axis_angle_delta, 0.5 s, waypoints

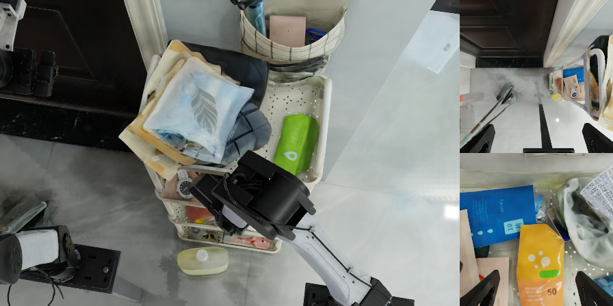R 273 -14 62, 64 -1 -77, -1 -100 0, 83. L 268 336 530, 46 1 -89, 1 -100 -1, 94. Camera -78 -53 1299, 32 5 -95, 16 -99 0

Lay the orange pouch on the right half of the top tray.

right position: -0.7 -0.6 -2.2; rotation: -0.21 0.95 -0.24 2.6; gripper: 8.4
left position: 0.0 0.0 0.0; gripper: 9.5
